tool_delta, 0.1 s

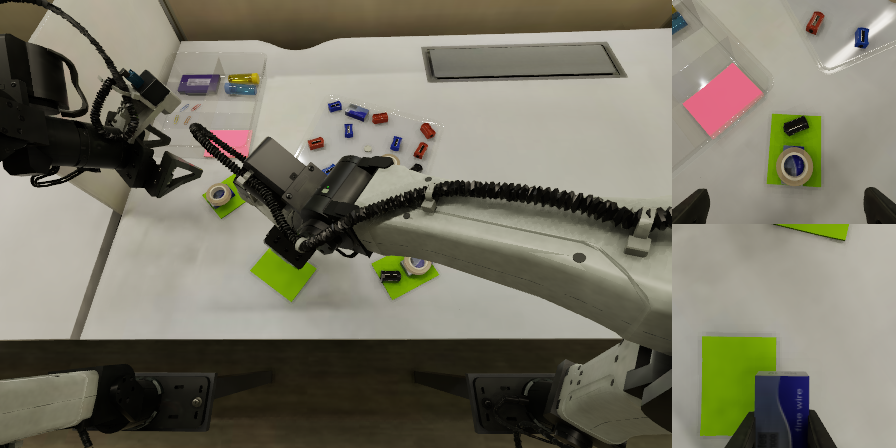R -86 456 191, -37 90 25, 57 0 82, 28. L -272 391 308, 45 77 45, 71 1 -71, 93. Camera 541, -2 91 42, 100 3 0

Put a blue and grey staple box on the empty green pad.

R486470498497503503489 L499501502499500500501
